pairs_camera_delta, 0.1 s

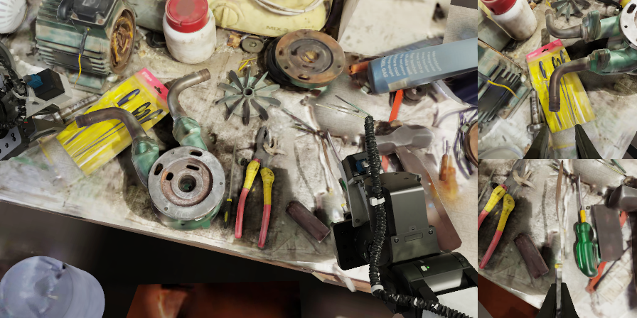R 165 91 744, -13 -16 98, 97 -24 9, 5. L -276 -60 754, 55 -6 83, 37 91 -18, 27. Camera 806, 0 -38 -93

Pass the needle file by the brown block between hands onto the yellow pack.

R: position x=-39 y=-12 z=-31 rotation rx=-1.4 ry=-4.7 rz=-11.2 grip=-5 | L: position x=+9 y=-1 z=-32 rotation rx=+6.6 ry=+6.0 rz=+9.9
